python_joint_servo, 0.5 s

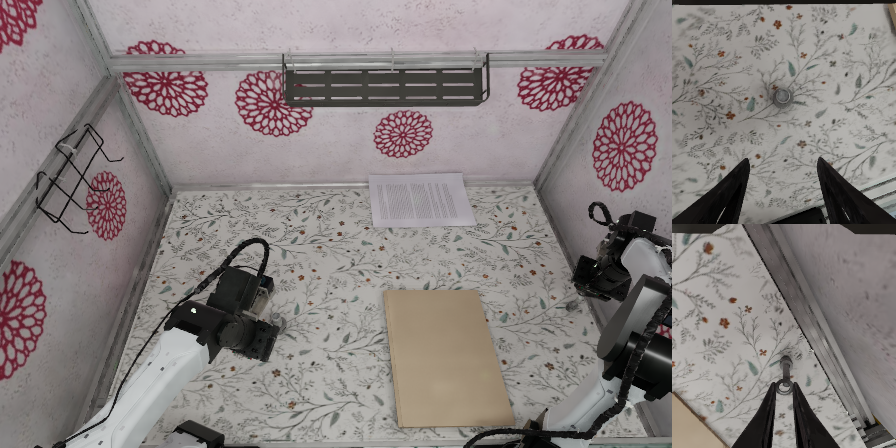R joints -33 105 79 -50 -1 -1, 332 -511 83, 21 -12 -97, -52 -85 -1, 18. L joints -21 62 46 -54 1 0, 215 221 116, 34 -13 -93, -37 -93 0, 70. Camera -123 56 882, 64 0 -77, -1 -100 -1
right.servo_j([-0.573, 1.832, 1.375, -0.880, -0.015, -0.011])
right.gripper.move(0.018)
left.servo_j([-0.361, 1.075, 0.799, -0.936, 0.010, 0.006])
left.gripper.move(0.070)

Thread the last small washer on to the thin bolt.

right.servo_j([-0.580, 1.838, 1.373, -0.894, -0.015, -0.012])
right.gripper.move(0.012)
